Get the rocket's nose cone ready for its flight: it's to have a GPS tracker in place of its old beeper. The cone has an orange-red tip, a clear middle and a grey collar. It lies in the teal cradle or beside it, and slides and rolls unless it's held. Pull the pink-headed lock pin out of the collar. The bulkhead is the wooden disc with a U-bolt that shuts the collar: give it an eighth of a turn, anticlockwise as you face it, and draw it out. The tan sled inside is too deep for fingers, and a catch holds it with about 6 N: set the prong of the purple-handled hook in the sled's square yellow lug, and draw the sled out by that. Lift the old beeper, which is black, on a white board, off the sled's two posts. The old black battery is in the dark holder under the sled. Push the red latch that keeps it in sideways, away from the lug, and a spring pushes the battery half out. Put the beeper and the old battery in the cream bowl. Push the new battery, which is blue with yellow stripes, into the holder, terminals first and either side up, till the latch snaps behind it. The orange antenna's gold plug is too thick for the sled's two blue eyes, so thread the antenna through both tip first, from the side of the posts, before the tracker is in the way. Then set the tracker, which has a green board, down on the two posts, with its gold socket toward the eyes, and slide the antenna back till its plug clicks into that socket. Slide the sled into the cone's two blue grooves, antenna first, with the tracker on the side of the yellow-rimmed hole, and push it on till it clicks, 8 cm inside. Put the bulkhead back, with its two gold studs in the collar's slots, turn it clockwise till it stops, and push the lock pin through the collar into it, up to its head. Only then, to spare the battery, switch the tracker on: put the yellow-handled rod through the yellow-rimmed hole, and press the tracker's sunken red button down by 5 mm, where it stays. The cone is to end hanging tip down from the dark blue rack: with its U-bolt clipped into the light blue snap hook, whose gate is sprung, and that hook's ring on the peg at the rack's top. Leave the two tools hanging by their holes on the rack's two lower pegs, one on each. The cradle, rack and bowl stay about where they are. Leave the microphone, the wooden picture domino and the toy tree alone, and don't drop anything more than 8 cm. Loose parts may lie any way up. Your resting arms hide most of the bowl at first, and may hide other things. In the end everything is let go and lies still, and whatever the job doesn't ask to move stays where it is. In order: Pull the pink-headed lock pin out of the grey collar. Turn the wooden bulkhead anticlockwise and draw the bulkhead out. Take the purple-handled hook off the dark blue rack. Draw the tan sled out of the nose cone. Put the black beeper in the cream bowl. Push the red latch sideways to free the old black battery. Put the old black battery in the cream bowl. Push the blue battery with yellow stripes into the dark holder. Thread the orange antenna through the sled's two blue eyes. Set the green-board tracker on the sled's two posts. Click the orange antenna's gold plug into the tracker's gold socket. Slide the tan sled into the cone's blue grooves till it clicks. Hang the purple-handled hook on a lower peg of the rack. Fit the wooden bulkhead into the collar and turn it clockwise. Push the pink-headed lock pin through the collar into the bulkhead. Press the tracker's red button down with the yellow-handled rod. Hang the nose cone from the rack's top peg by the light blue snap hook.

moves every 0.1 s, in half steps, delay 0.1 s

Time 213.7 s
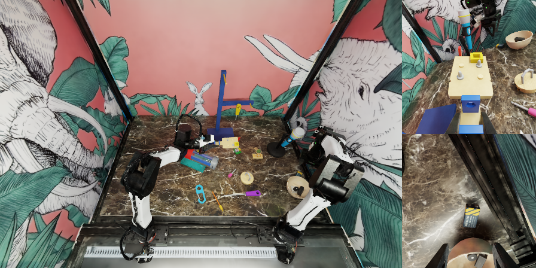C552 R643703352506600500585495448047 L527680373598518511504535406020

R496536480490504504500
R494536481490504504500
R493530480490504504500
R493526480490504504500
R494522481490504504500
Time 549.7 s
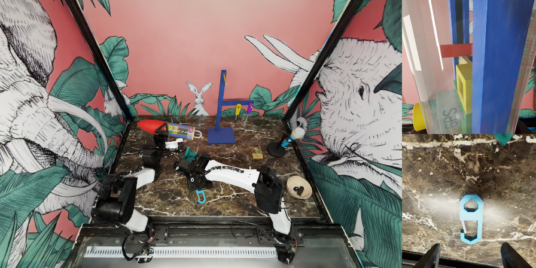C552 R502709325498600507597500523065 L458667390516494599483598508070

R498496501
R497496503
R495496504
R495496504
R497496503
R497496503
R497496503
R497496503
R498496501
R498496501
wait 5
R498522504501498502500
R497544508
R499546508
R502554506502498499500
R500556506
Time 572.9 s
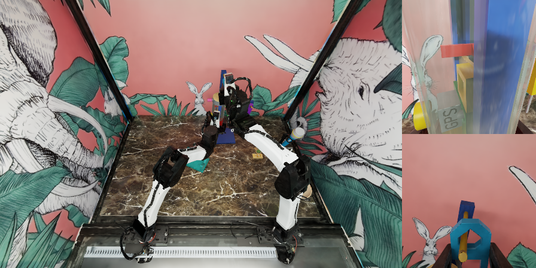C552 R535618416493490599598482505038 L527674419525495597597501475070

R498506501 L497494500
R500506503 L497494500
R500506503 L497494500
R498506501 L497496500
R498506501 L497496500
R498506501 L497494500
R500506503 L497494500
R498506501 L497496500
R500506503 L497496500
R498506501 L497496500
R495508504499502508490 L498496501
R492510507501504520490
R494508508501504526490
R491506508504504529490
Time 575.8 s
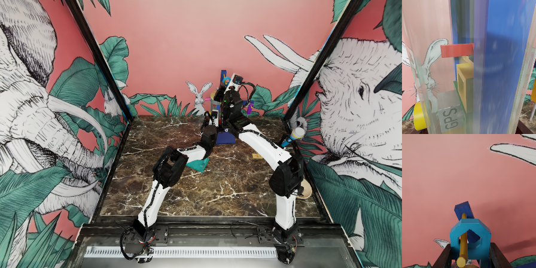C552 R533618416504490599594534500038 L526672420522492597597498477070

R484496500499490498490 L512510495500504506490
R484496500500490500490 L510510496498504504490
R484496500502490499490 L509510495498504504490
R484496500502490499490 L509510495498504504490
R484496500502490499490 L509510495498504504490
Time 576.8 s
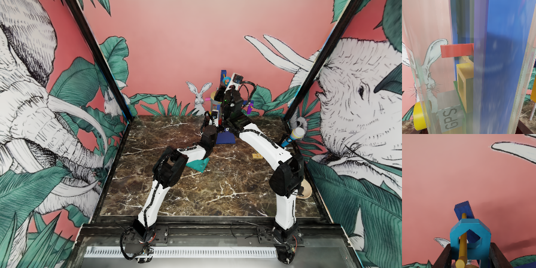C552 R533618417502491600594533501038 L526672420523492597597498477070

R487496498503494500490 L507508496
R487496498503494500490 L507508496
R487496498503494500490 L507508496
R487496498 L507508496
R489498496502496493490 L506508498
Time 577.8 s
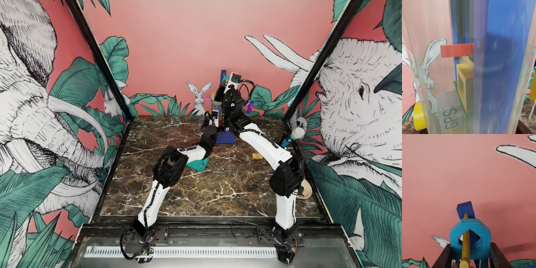C552 R533618417500491600597524502038 L526672420524492597597499476070

R498506494502496469490 L503504497
R499504493502496469490
R502504490501498467490 L502496499
R505504490499498469490 L503494500
R508506491499500469490 L502494499
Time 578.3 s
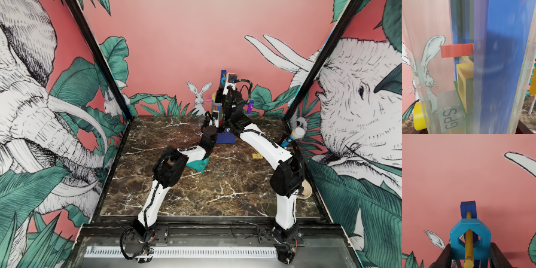C552 R533619418497489599600508504038 L526674420524494597597500476070

R506508492498500470490 L500494500
R505512493498500476490 L498494501
R502518493497500481490 L497494503
R505518493495502488490 L497494503
R506518495495502491490 L497494503
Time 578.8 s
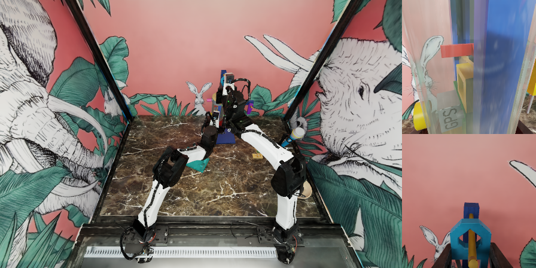C552 R532618417494488599600495506038 L527674419525494597597501475070

R506514495495502494490 L496494501
R515510495496506495490 L491494505500496494490
R515510495496506495490 L484492509502494493490
R515512495496506495490 L471488515502490490490
R515510495496506495490 L466482516504488489490
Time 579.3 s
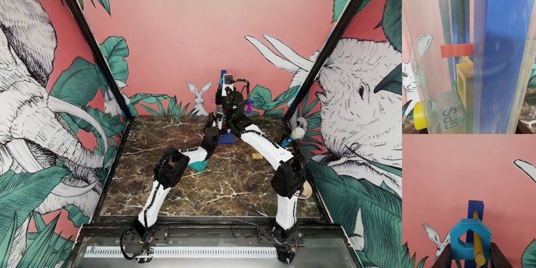C552 R531619417492488599600494508038 L531675417530496595595505470070

R514508498496506495490 L466482516502488487490
R514510501496508495490 L471482512504488489490
R513508502497508497490 L477482510504490489490
R513508502496508498490 L479482510503492492490
R513508502496508498490 L484486509502494493490
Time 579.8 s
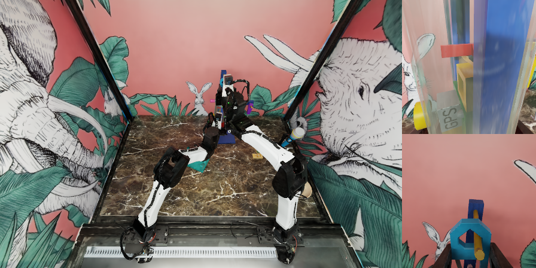C552 R531619416491489599599493508038 L530675418528495596596503472070

R511508504497506500490 L490488506
R510508502497506500490 L496490501
R510508502 L496492501
R510508505 L496492501
R510508505 L496492501
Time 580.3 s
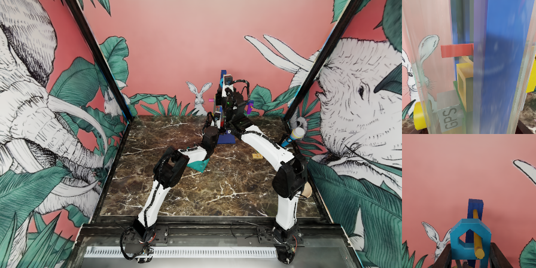C552 R531619416492489599599493507038 L529674418527495596596502473070

R508508503 L496492501
R508508503 L496494501
R507506505 L496494501
R505506503 L496494501
R504506502 L496494501
R503506503 L496494501
R503506503 L496496501
R503506503 L496496501
R504506502497502503490 L501500502
R506506500497502508490 L506504500503498497490
R506506500497502508490 L511510501
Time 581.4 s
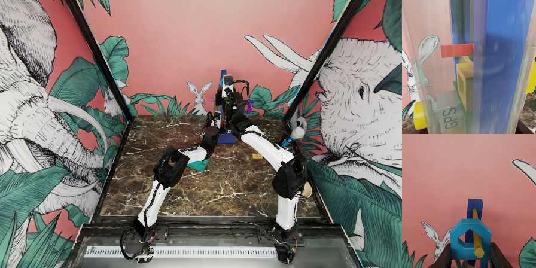C552 R531619416493489599600494506038 L529674418527494596596501473070

R506504500498502510490 L516520500
R506504500498502507490 L517530498
R503502500498500507490 L516536497
R501500502500498506490 L515540495
R500498500 L515544495
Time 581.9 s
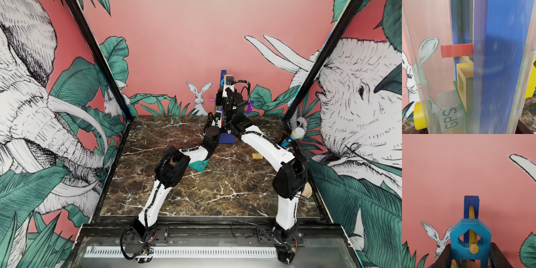C552 R532620416495491599600498505038 L530673419526492596597500474070

L515548495
R500498500501498504490 L515552495
L512548495
L512552495497500505490
R498496501 L513554497495500507490
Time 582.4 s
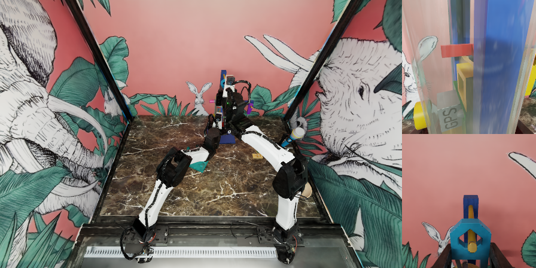C552 R532621415495491599600500505038 L531675418526491596597499474070

R498496501 L513556497495500507490
R498496501 L512554495495500507490
R498496501 L512552495495502507490
R498496501 L510548496495502507490
R498496501 L510548496495502507490
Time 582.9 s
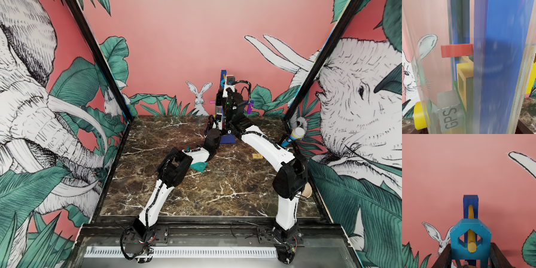C552 R532621415495491599600501505038 L532676418525490596597498475070

R497496500 L510548496495502507490
R497496500 L510546496495502507490
R497496500 L509544495495502507490
R497496500 L507534496495502507490
R496494498 L510518494497504508490
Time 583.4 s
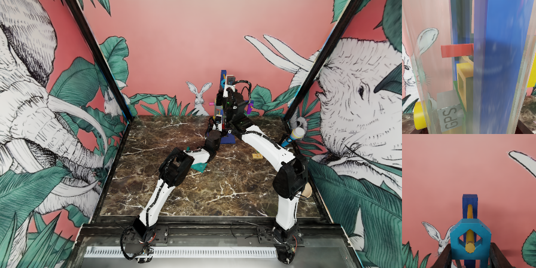C552 R533621416495492600600500505038 L532680419524491597597497476070

R496494498 L510518494497504508490
R496494498 L510518494497504508490
R496494498 L507518496497504508490
R496494498 L506518498497502508490
R496494498 L503516497495502507490
R496494498 L504516499497502505490
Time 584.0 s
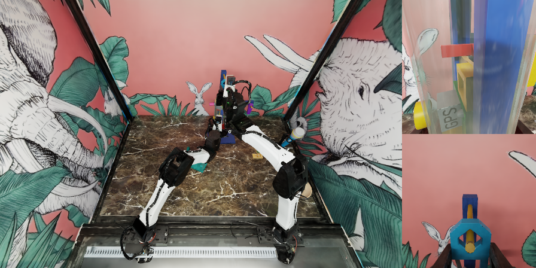C552 R533621416495492600600500505038 L531680419524491597597498476070

R497494500 L503514500497502505490
R499494498 L504514499
R500494500 L504512499
R500494500 L503512500
R500494500 L503512500
R500494500 L502510499
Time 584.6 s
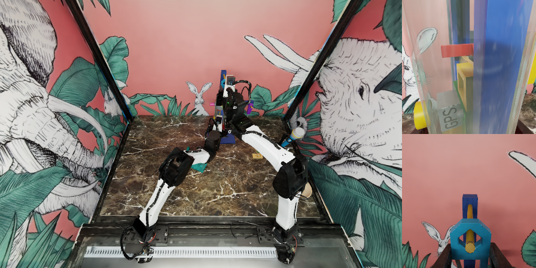C552 R533621416495492600600500505038 L532680418525491597597500475070

R500494500 L500508500
R500494500 L498506501
R500494500 L500506500
R500494500 L500506500
R500494500 L500504500
R500494500503500500529 L498504501497498500523
R500494500503500500529 L498504501497498500523
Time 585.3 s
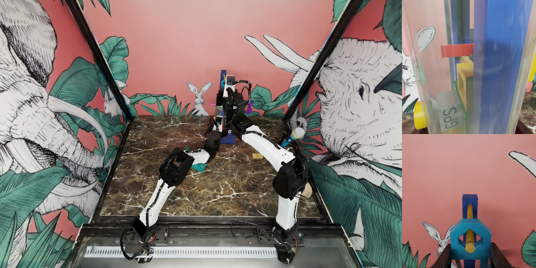C552 R533621416495492600600500505039 L532681418525492596597500475071

R500496500503500500526 L498504501497498500521
R498510501 L498506501
R498522504493500495500 L498506501
R498524504493500495500 L498506501
R498524504492500497500 L498504501
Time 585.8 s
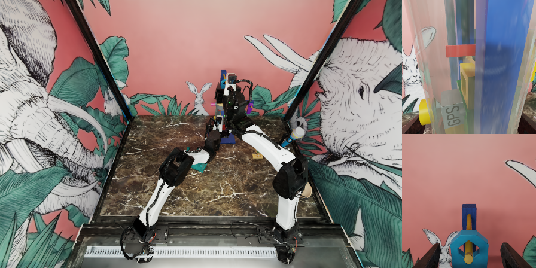C552 R533617415495487599600502505065 L532681418525492596597500475092

R497524503492500497500 L500506500
R497522503492500497500 L501504502
R497520503495500497500 L501504502
R500514503
R500512503
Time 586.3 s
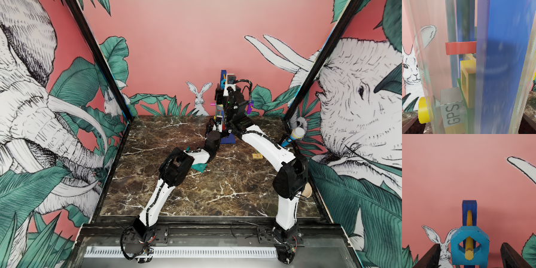C552 R533619416495489599600500505065 L532681418525493597597500475092

R498508501
R498504501
hold
hold
R503500485501500502500 L493496482
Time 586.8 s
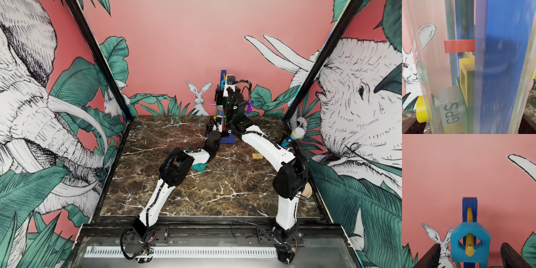C552 R533620416495490599600500505065 L532682418525493597597500475092

R505498466504502502500 L487496464502498499500
R508494442 L480498443
R511462424511502506500 L482482433506500498500
R516424420519502510500 L489460438510500494500
R521412429520502511500 L491450447513500491500
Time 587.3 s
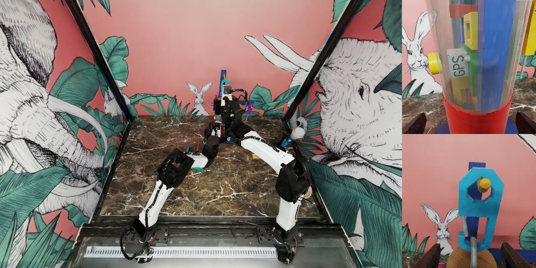C552 R531631411494498600600495506065 L529688412524499597597503476092

R521426442518502511500 L492456457512500492500
R516448452512502508500 L490466461509500495500
R512458458511502506500 L493472467507500496500
R509460461509502508500 L494472468507502496500
R511456461511502506500 L495472470507502496500
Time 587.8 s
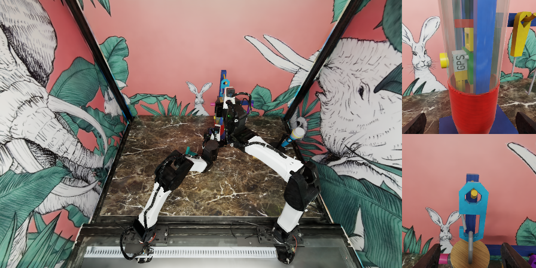C552 R532628404494495600600497505065 L528686405524497597597501476092

R513450460512500508500 L495472470507502496500
R514448461512500508500 L496472471507502496500
R515446466512500508500 L498472476507500496500
R512446471512502508500 L499472480507500496500
R512450477512502508500 L497472484507500496500
